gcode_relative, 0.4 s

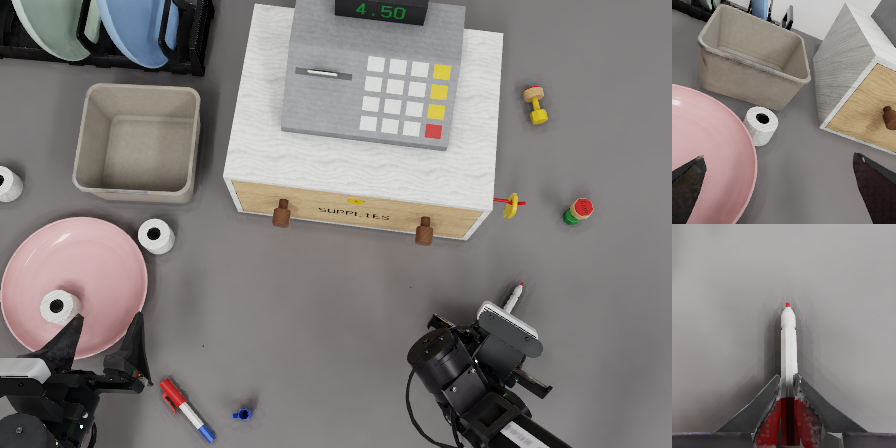R 288 -228 18, 66 -37 -65, -50 -87 -1, 9. L 242 270 127, 93 -13 -35, 2 -92 40, 86. Camera 160 5 907, 28 0 -96, 6 -100 2

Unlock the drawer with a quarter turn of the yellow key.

T1 G91 G1 X-17.1 Y-46.6 Z21.7 A0.3 B-0.5 C3.2 S0.0
